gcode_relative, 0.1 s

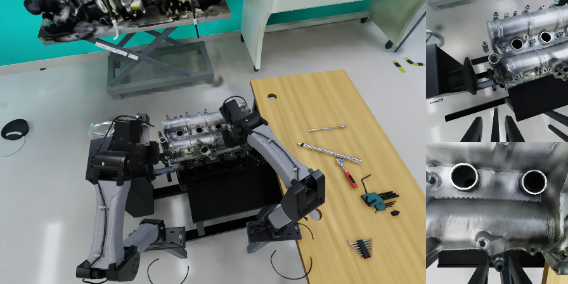R 317 -95 213, 39 3 -92, 21 -98 5, 23. L 231 199 328, 59 -8 -80, -13 -99 0, 26. Camera -148 4 981, 51 -2 -86, -7 -100 -2

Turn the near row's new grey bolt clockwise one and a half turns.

T1 G91 G1 X-1.3 Y-0.3 Z1.1 A-2.9 B0.2 C8.3 S22.0
T2 G91 G1 X0.0 Y0.0 Z0.0 A0.0 B0.0 C0.0 S26.7
